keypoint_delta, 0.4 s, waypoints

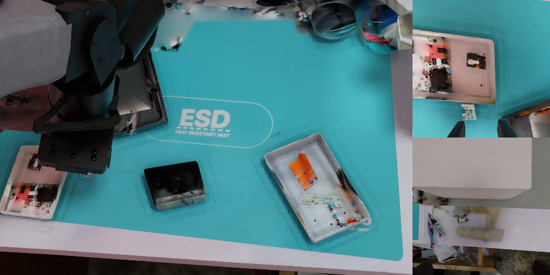R 365 387 257, 1 89 46, 100 2 -6, 92. L -211 666 341, -28 96 8, 9 -6 99, 31. Camera 703, -10 88 46, 99 11 0

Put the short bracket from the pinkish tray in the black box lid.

R500500500 L499528495495504483495494474
